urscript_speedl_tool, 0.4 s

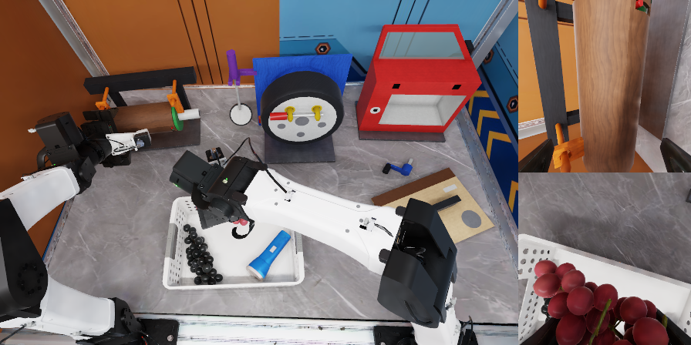R -104 600 262, -17 93 33, 95 7 31, 79. L -389 577 477, 9 48 87, 5 87 -49, 98. Camera 720, -5 86 50, 100 6 0

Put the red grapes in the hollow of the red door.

speedl(in_tool([0.001, -0.001, -0.001, 0.00, 0.00, 0.00]), a=5) # right
rq_move(158) # right
speedl(in_tool([0.000, 0.000, 0.000, 0.00, 0.00, 0.00]), a=5) # left
rq_move(0) # left
